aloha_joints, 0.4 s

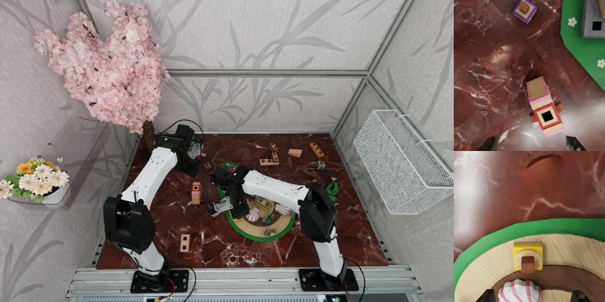R joints 55 119 101 -71 0 -53, 233 23 77, 0 -1 -100, 96 30 0, 57. L joints -15 96 90 -65 1 10, 363 206 175, 30 -11 -95, -42 -91 -3, 49. Camera -128 68 882, 64 -1 -77, -1 -100 0
[-0.260, 1.675, 1.571, -1.140, 0.023, 0.180, 0.53, 0.954, 2.085, 1.756, -1.246, 0.005, -0.920, 0.62]

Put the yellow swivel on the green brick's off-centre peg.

[-0.264, 1.624, 1.575, -1.081, 0.035, 0.181, 0.54, 0.955, 2.100, 1.761, -1.259, 0.016, -0.926, 0.62]
